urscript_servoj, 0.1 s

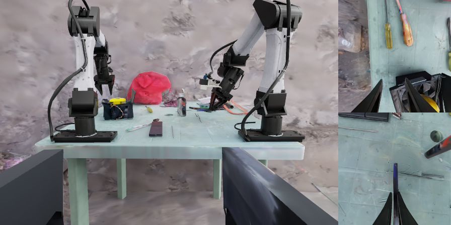R joints 14 87 48 -45 -31 -81, 231 -161 62, -3 52 -85, 99 11 4, 9. L joints 8 108 86 -52 3 7, 418 359 107, 30 -1 -95, 1 -100 1, 43. Camera -657 30 236, 98 0 -21, 0 -100 0
servoj([0.2510, 1.5206, 0.8438, -0.7788, -0.5340, -1.4059]) # right
rq_move(231) # right
servoj([0.1367, 1.8771, 1.4999, -0.8993, 0.0592, 0.1155]) # left
rq_move(135) # left

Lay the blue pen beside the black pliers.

servoj([0.1728, 1.5638, 0.9540, -0.6984, -0.4452, -1.0427]) # right
rq_move(255) # right
servoj([0.1035, 1.5585, 1.2401, -0.8974, 0.1294, 0.2258]) # left
rq_move(136) # left
